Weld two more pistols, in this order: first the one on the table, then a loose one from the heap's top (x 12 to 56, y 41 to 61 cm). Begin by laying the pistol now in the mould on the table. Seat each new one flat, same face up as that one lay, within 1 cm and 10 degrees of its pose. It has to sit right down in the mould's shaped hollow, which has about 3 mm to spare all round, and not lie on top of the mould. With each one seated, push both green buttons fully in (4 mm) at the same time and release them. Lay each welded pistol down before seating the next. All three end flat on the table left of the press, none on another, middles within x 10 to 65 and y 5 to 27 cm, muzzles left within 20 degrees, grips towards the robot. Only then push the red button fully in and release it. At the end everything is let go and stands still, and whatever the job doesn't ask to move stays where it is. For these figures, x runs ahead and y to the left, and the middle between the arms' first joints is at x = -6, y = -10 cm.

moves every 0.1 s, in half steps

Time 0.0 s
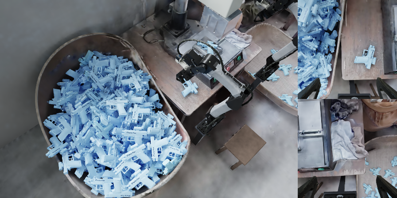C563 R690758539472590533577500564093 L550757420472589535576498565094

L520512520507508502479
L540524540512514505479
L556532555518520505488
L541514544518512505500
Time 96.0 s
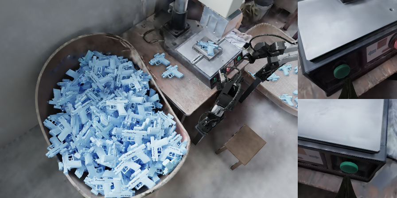C563 R675817498446576537556500583000 L623818450482563576597497526000

R500510500 L492504494500502506500
R500510500 L491504492498500507500
R501510502 L491504492498500507500
R501508502 L490502495498500507500
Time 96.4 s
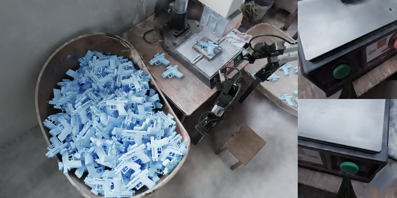C563 R675817498446576536556500583000 L623819450482563576597498525000

R500504500 L490502495498500507500
L490502495
L493500495
L492500497
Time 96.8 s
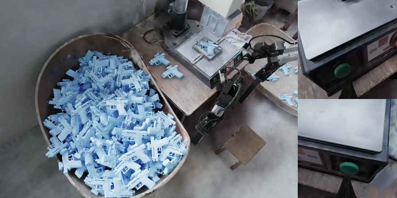C563 R675818498446576536556500583000 L623819449481563576597500524000

L495498497
L496498498
hold
hold
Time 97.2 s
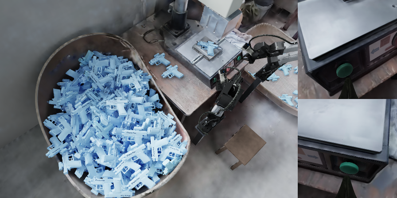C563 R675818498446576536556501583000 L622819449480563575597501525000

hold
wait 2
R497506505 L497504505
R494508508 L492506509
R491508508 L494508511
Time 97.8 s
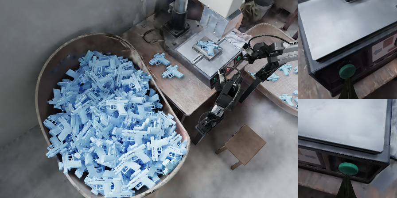C563 R675819498447577536556500583000 L620819449479562575596501526000

R488504508 L498508513
R487500509 L502510514
R488500508 L502510514
R490498506 L506510513500504494500
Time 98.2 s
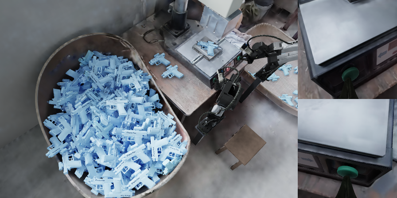C563 R674820499448577536556500583000 L619820450478562575596502527000

R490498506 L505510512500504494500
R490498506 L505510512
R491498505 L505510509
R493496504 L504508507
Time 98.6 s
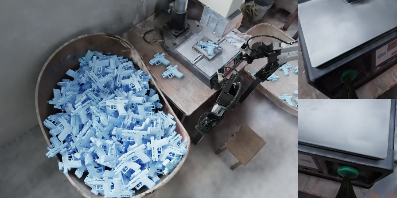C563 R674821500448577535556500583000 L619820451480562576597501526000

R493496504 L502508506
R493496504 L501508504
R493496504 L501508504
R493496504 L500508503
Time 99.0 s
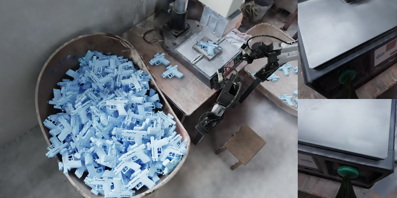C563 R674821500448578535556500583000 L620820451481562576597500525000

R493496504 L497508503
R493496504 L497508503
R493496504 L496506501
R493496504 L494506500
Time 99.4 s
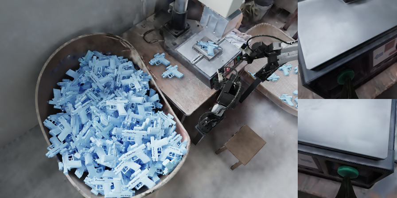C563 R674821500448578535556500583000 L620820452482562576597499524000

R493496504 L494506500
R505486490 L510492484
R517474477 L524478466
R528468471 L524448466497498503540
R534468473 L517418480500496500540
